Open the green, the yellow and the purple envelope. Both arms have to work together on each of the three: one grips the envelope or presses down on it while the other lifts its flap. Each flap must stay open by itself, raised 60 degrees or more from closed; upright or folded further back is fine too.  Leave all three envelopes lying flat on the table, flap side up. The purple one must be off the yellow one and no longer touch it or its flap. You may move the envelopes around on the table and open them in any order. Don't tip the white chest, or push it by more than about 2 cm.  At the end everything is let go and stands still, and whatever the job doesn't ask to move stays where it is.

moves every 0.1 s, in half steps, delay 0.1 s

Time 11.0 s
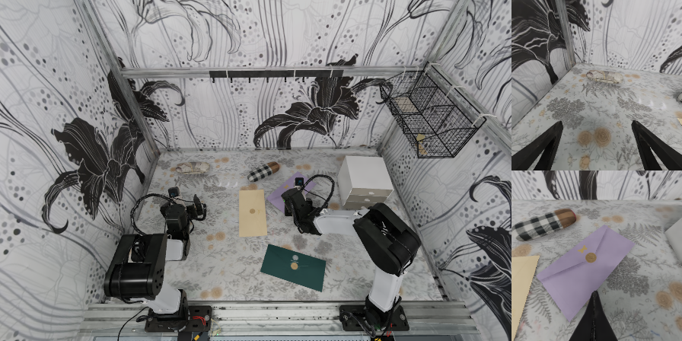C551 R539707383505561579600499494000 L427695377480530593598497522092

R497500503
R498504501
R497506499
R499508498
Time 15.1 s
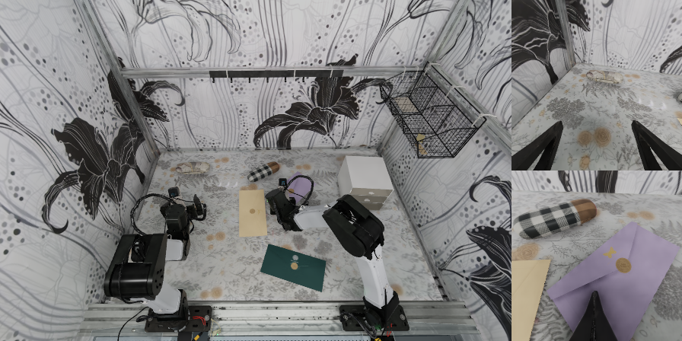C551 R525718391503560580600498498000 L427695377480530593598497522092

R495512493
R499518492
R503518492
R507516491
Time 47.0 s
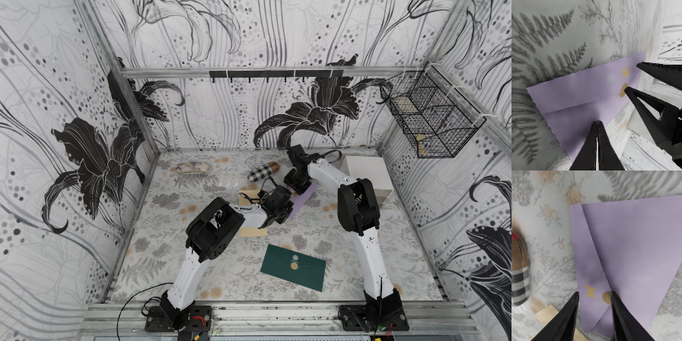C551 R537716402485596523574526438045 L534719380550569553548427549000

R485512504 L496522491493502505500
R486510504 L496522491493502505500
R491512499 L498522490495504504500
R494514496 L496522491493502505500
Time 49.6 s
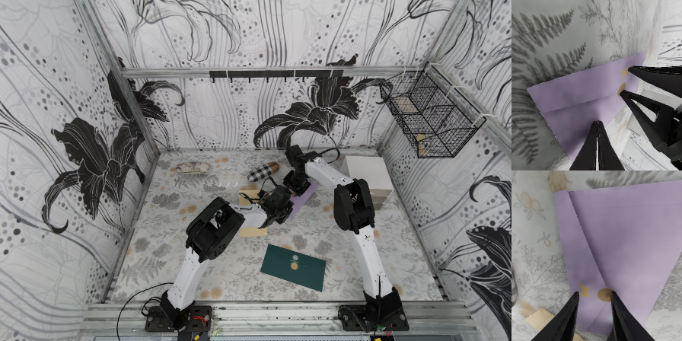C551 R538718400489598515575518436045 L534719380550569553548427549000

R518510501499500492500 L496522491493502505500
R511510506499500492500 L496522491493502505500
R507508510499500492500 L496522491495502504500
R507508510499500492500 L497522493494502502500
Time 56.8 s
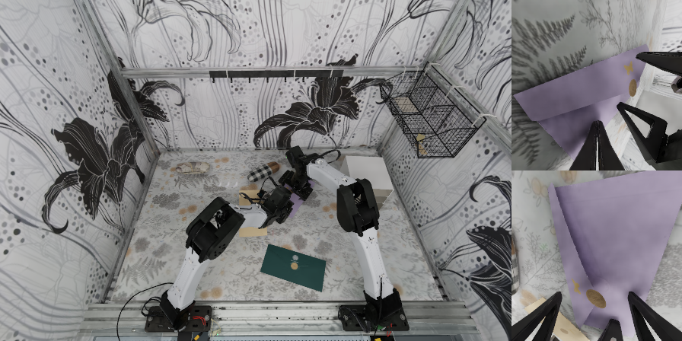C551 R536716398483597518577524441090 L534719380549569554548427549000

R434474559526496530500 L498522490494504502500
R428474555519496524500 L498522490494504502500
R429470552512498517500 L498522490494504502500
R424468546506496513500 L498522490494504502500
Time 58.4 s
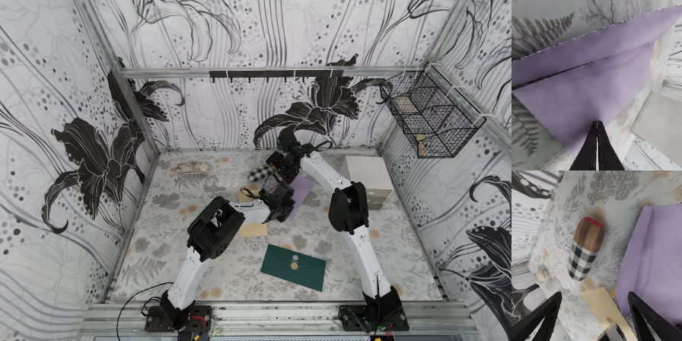C551 R518699413464586535570550449090 L534719380544576548553435554000

R500450496504498509500 L528426534514502487500
R498456496504498509500 L530420539517502484500
R497456497504498509500 L532414543521502482500
R497456497503498507500 L534410549523500482500
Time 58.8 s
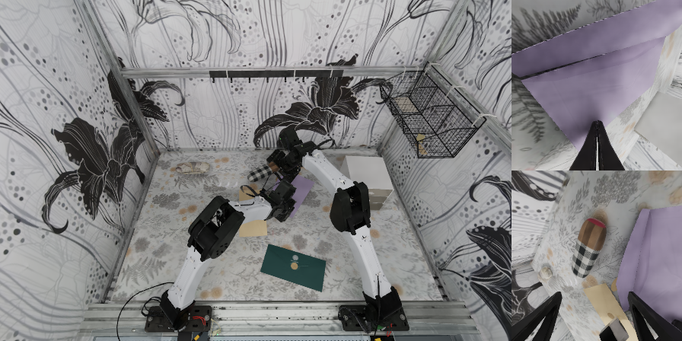C551 R519697413463586535569551449090 L534719378542580542556440557000

R499460498505498507500 L537406550524500481500
R498466501504498505500 L537406551525500478500
R498474501504498505500 L539406555529500477500
R499490503 L540406557531500476500
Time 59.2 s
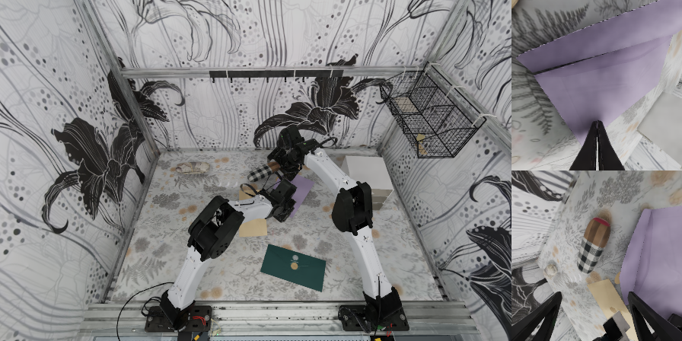C551 R519692413460584536568554450090 L533719377540582540557443559000

R498504501 L542406556531500476500
R499508503 L542406556531500476500
R499508503 L540406557531500476500
R499506503 L541408554531500476500
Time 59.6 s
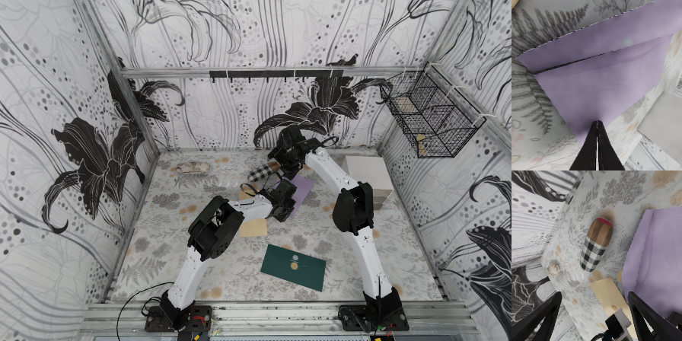C551 R518691413459584536568555450090 L534718377541582540558443559000

R499506503 L538416549529500477500
R499506503 L531426541524500479500
R500508500 L524438535521500482500
R500510500 L519446529518498486500
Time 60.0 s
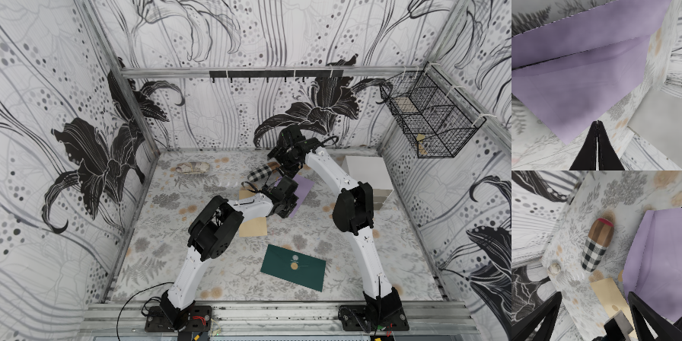C551 R518690413459583537567555451090 L537714381545578544555437555000

R500510500 L512456523514498487500
R500510500 L507468517509498492500
R500510500 L502484510505498496500
R500510500 L498498505
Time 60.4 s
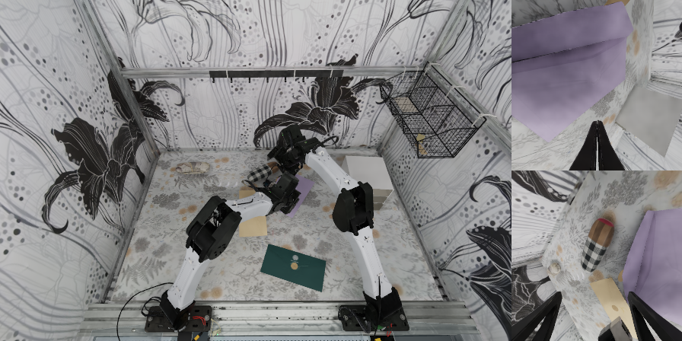C551 R518690413459583537568555451090 L539707384549572549551430550000

R500510500 L496506502
R500510500 L497506499
R500510500 L499506498
R500510500 L499506498
R500510500 L499506498
R500510500 L499506498
R500510500 L498508496
R500508500 L498508496
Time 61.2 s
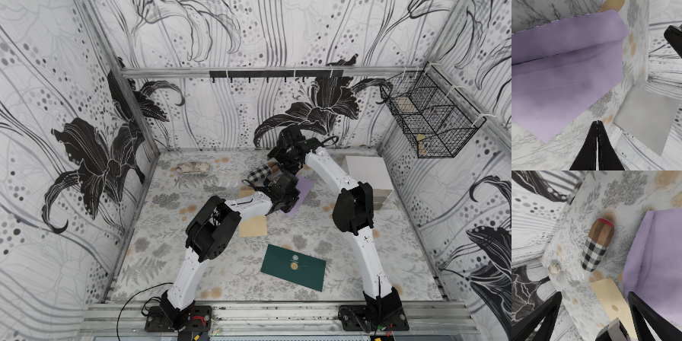C551 R518691413459583537568555451090 L539707384549571550551430550000

R500506500 L498508496
R500504500 L498508496
L498508496
L498508496
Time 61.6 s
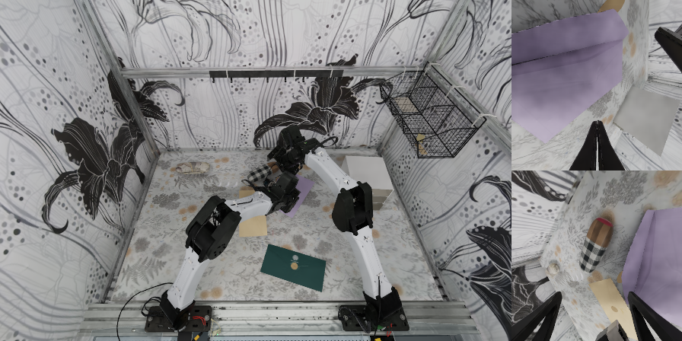C551 R518692413459584536568554451090 L539706384549571550551430550000

L498508496
R523496497500502496500 L476496500
R543492494501502491500 L454484500
R565486483503502488489 L430474504498500501514
R576460478509502485489 L416458508500502500508
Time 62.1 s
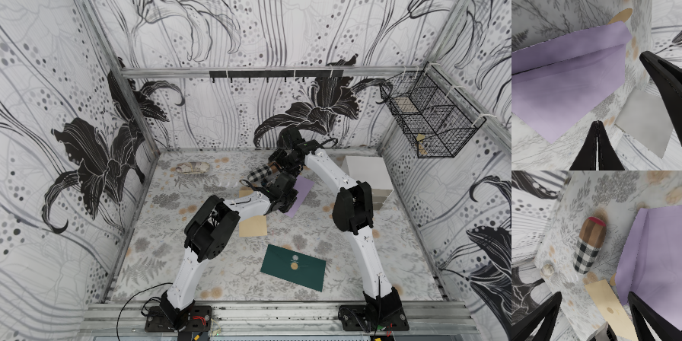C551 R521697412462586533569551449088 L535707385547573550551431552002

R578434475515502485493 L419450509503506497505
R549416492520500491500 L450464500501510497500
R539422479523500488483 L450476495499514503508
R536438458521500482483 L446484495499516507508
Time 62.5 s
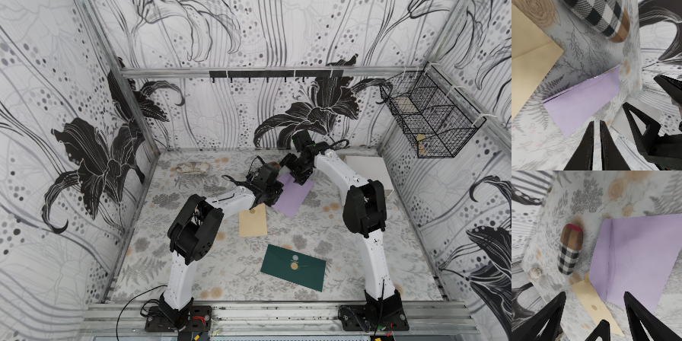C551 R531695407468589533573545448076 L522700389546572552548430553008

R536454447516502482491 L441488495498516510505
R521446443521502482482 L441486495498520516509
R499444437527500482482 L455488491497526523508
R489450439525500483490 L470490487495526524500
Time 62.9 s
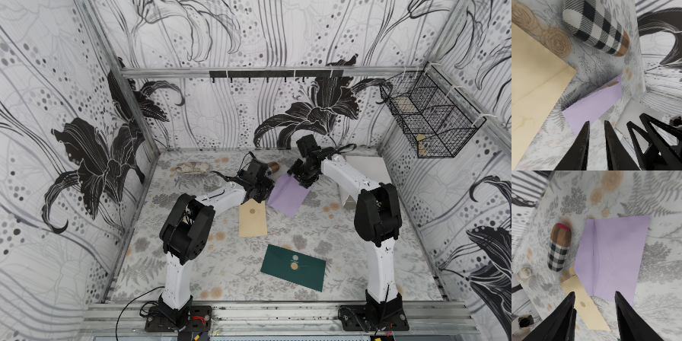C551 R538695398477591535576540449051 L512699390544575550554434552020

R477454440526500484482 L474486490496528526508
R473458446527504486483 L469494489494530527508
R477466447523506488491 L467506488492528527505
R468468446524508490483 L463516485488528529509
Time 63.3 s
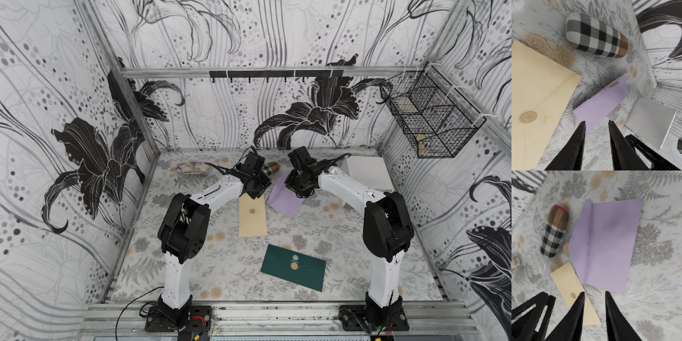C551 R533694386483590540582535455029 L508695391540580545566441546030

R463468449527508491483 L462526484487530530509
R464470452525510492490 L465532485484528529505
R460472452525510493488 L464536483481530528506
R456474454528510494488 L463534481481530528506
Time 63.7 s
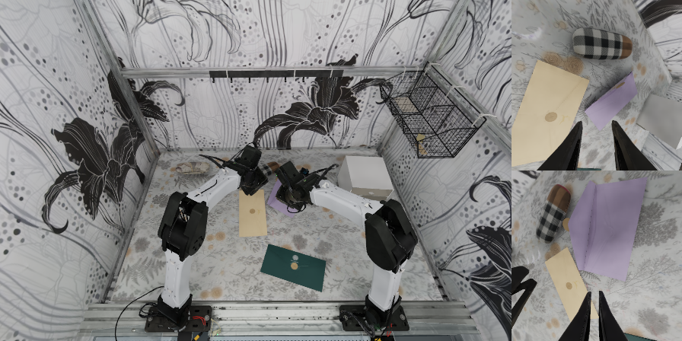C551 R526696375489589545585532459008 L503694391534585539577451540040

R459478456526510495500 L466534477482530525500
R454480459526510495500 L467534475480532524500
R452480464527510497500 L469536474480532524500
R455486467525510498500 L472536475479530522500
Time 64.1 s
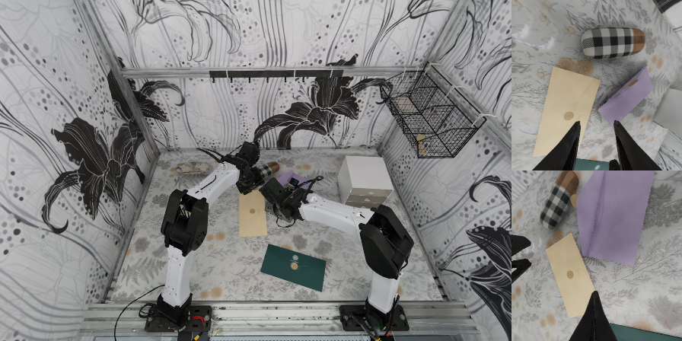C551 R517698366492585552587531463000 L498695390529591531586462533044

R451502467524510496500 L471540469478532520500
R450516469524510494500 L472540466476532521500
R451522473521510493500 L473540468477530518500
R448520475522510495500 L479542466477532517500
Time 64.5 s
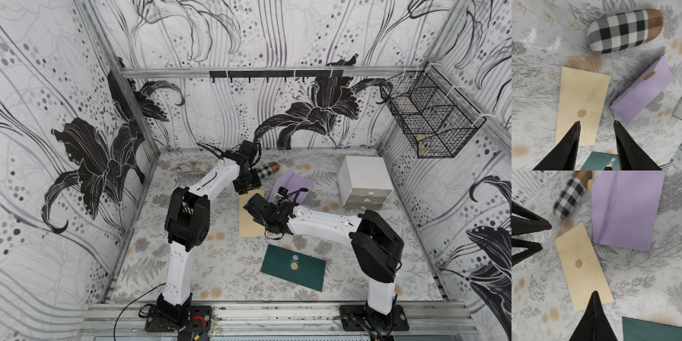C551 R507701359494581559589532466000 L494698388523595521593472523044

R442514481523510499500 L479544461475532517500
R438504488524508500500 L483542460476530515500
R440498493521508504500 L485544456477526512500
R452494499519508505500 L490544456480522509500
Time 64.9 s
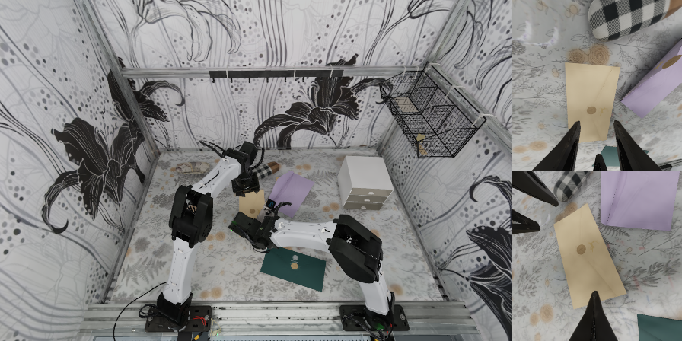C551 R498709354497577563590530468000 L492701385519598511597480513044

R460492502515510504500 L493544457483518507500
R468492501512508503500 L494548457483514505500
R472490501510508502500 L498544460485512504500
R482488499509506501500 L504530470490512502500
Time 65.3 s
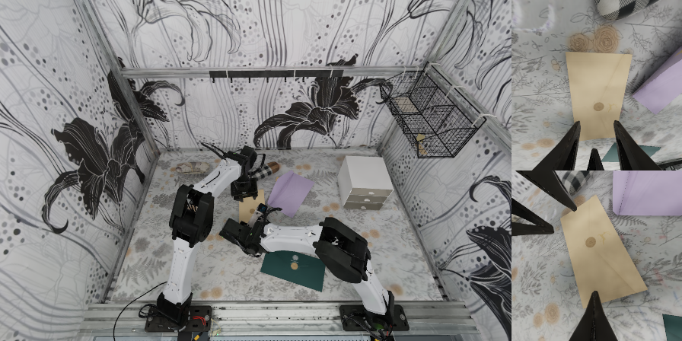C551 R491712353496575566589532468000 L490705381516599505598484508044

R485486500509506501500 L508526473492510501500
R488488498508506499500 L508524473494508501500
R486490497508506499500 L510524472494506501500
R486490497508504499500 L510520472496506500500
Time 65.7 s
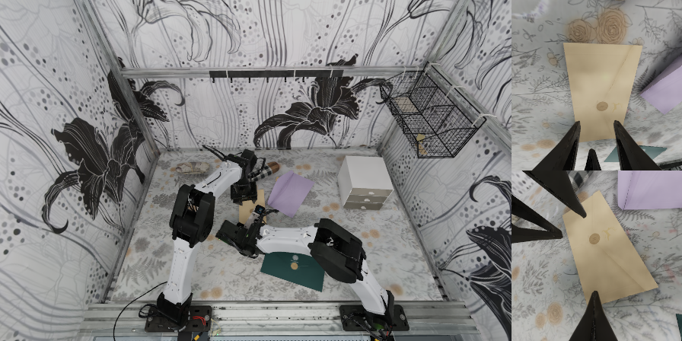C551 R489713353496575567589533468000 L490708378515599502599485507044

R490490498508504499500 L509512476497506497500
R497486499508504499500 L510504483
R498482501508504499500 L510494487
R498480501508504499500 L510492489
